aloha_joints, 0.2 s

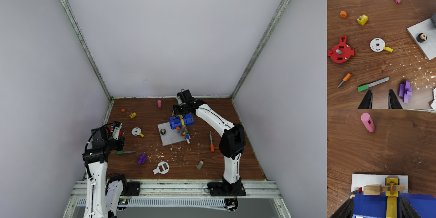R joints 30 115 106 -44 0 19, 452 -34 187, 50 31 -81, 26 -95 -20, 64. L joints 14 44 53 -59 18 19, 221 306 221, 66 -16 -73, -22 -98 2, 23. Camera -130 49 910, 64 2 -77, 0 -100 -2
[0.242, 0.767, 0.917, -1.029, 0.317, 0.326, 0.25, 0.525, 2.000, 1.849, -0.775, -0.002, 0.330, 0.67]

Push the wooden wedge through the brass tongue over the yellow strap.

[0.242, 0.767, 0.917, -1.029, 0.317, 0.326, 0.24, 0.530, 2.043, 1.845, -0.754, 0.000, 0.334, 0.68]
